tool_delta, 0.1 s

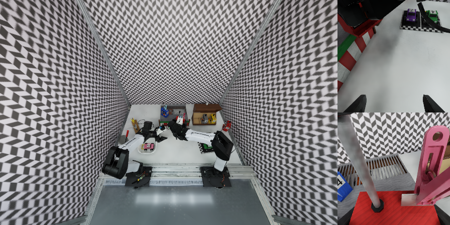R 98 708 491, 24 30 92, 96 2 -26, 80. L -42 768 378, 83 50 23, 26 0 -97, 70. Camera 896, -1 77 63, 100 1 0

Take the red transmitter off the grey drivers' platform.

R473515459501500497459 L500500500500500500499
